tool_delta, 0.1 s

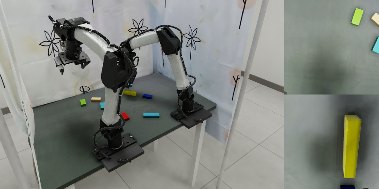R -76 675 1227, 1 100 0, 32 0 95, 50. L -319 459 978, -26 90 36, 81 -1 59, 94. Camera 762, 0 52 85, 100 0 0

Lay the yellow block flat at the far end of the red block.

R502506504501500500499 L500500500
